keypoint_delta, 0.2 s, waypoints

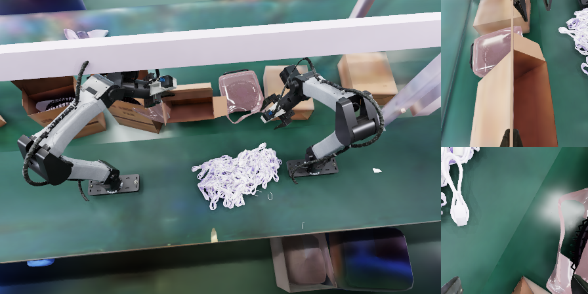R 193 955 529, -50 86 -13, -58 -22 79, 93. L -176 763 519, 74 62 27, 9 30 -95, 2. Camera 1048, -1 92 39, 100 1 0

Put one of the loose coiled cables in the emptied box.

R508511479513474453503514463 L499499500500500504501503495
